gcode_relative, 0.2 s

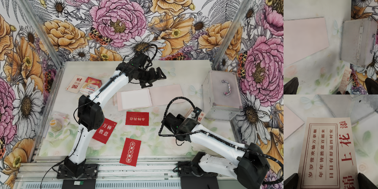R 205 -272 123, 56 -44 -70, -65 -76 -4, 89. L 424 -113 212, 18 -71 -68, -5 -69 72, 95. Camera -150 -13 966, 54 -1 -84, -2 -100 0

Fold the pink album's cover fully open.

T1 G91 G1 X8.5 Y13.1 Z1.1 A-0.1 B0.0 C8.0 S85.5
T2 G91 G1 X-1.8 Y16.4 Z-4.9 A3.6 B-2.8 C-6.5 S95.4
